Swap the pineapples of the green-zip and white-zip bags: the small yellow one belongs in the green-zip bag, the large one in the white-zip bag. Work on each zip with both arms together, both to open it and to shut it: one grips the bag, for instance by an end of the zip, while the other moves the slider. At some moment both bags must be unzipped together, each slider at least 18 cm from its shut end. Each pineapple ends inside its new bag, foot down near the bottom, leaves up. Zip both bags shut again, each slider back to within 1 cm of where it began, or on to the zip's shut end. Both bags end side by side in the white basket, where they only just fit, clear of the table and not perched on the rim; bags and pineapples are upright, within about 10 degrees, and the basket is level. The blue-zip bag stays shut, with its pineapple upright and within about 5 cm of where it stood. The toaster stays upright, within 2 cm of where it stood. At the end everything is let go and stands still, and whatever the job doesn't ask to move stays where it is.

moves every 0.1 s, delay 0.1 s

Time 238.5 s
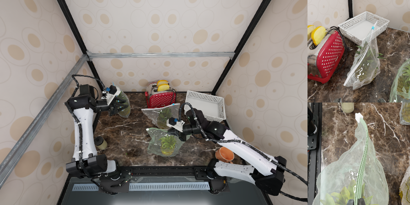C550 R517656322421560514517500599005 L459623350583538540544500410035

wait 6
R503486501
R506472502
R523461506500504500496
R539455510500507501496
R551455510500508501496
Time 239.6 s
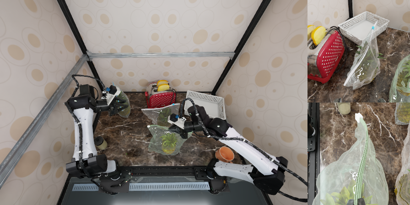C550 R520649326422561517522501598005 L459623350583538540544500410035

R554456505500507501496
R553457500500505501496
R552459497500503501496
R546469495499502501496
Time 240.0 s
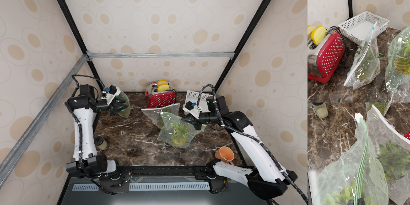C550 R539636334427560531539499592005 L459623350583538540544500410035

R540479494498502500496
R533487492497501501496
R532489495498502502496
R533489498499503503496
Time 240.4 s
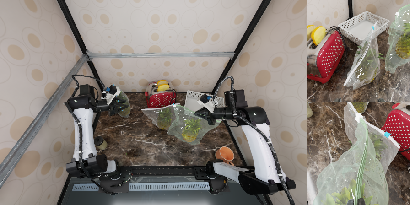C550 R555630338432562539550499587005 L459623350583538540544500410035

R532490499500504503496
R530491504500503503496
R527491507501503503496
R525491511502502503496
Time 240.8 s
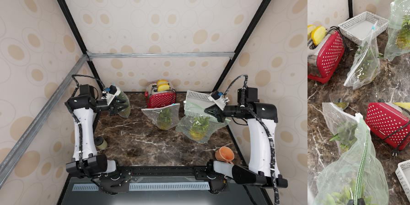C550 R569629342438563547560500580005 L459623350583538540544500410035

R525491514502503504496
R524490516503503504496
R524489518503504504496
R523490520503504504496
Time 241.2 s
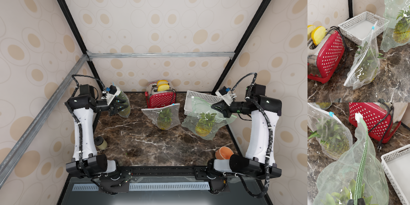C550 R581629350443563552567500574005 L459623350583538540544500410035

R523489522503505504496
R522489523503505503496
R522488527504507503496
R523488530504508503496
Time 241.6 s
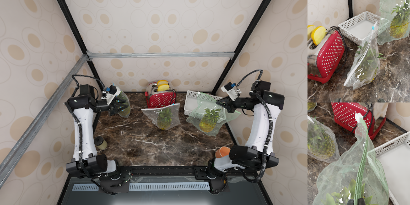C550 R590629358447563556573501568005 L459623350583538540544500410035

R522489529504509503496
R523490532503511502496
R523490534503512502496
R521490532503512501496
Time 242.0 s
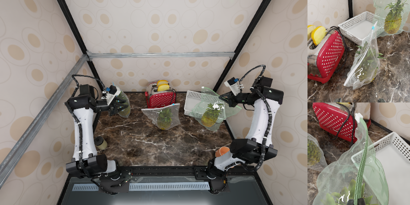C550 R598629368452562562579501561005 L459623350583538540544500410035

R521490535503512501496
R521490537503513500496
R520489536503513500496
R519490537503513500496
